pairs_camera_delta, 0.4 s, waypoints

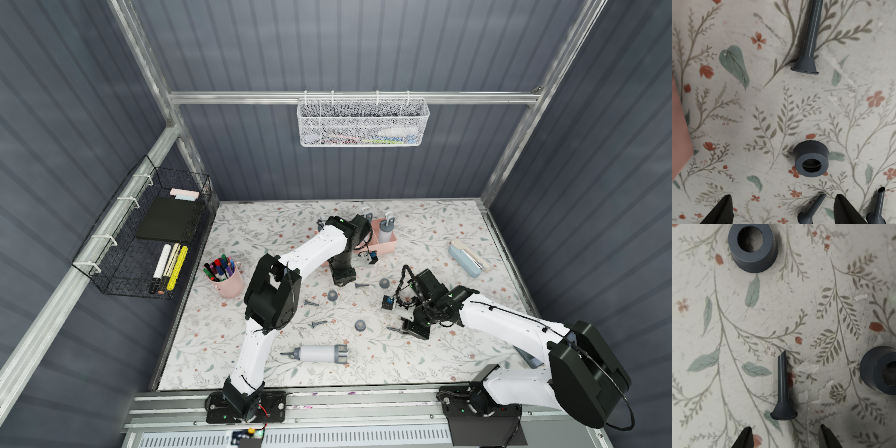R 199 297 856, -36 51 78, 31 -72 62, 39. L 11 166 926, -5 60 80, 27 78 -57, 57. Camera 900, 0 -64 -77

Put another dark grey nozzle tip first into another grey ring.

R: position x=+2 y=+5 z=-2 rotation rx=+0.0 ry=-2.1 rz=+0.0 grip=-1 | L: position x=-20 y=+24 z=-1 rotation rx=-4.9 ry=-4.0 rz=+3.4 grip=-1
